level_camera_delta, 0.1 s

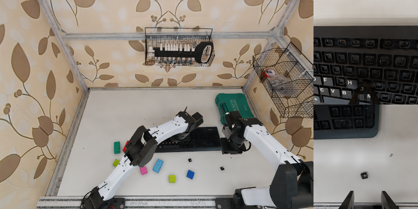R 337 801 342, 0 100 -1, 100 0 0, 36. L 98 869 452, -16 97 21, 99 15 5, 14. Camera 905, -1 78 63, 100 1 0

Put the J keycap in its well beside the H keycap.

R500500500500500500501 L500502499499500501494
